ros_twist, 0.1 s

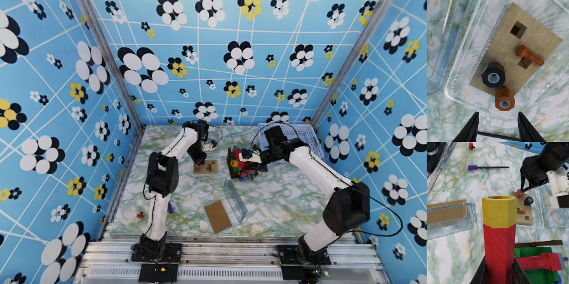R 308 -64 211, 3 75 -66, 97 13 19, 26. L 407 160 101, 2 2 -100, -82 -57 -3, 41. Camera -124 65 896, 64 1 -77, 1 -100 0

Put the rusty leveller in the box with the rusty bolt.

right_twist: {linear: {x: 0.000, y: 0.000, z: 0.000}, angular: {x: 0.00, y: 0.00, z: 0.00}}
right_gripper: {position: 0.000}
left_twist: {linear: {x: 0.040, y: -0.036, z: 0.001}, angular: {x: 0.00, y: -0.02, z: 0.18}}
left_gripper: {position: 0.041}
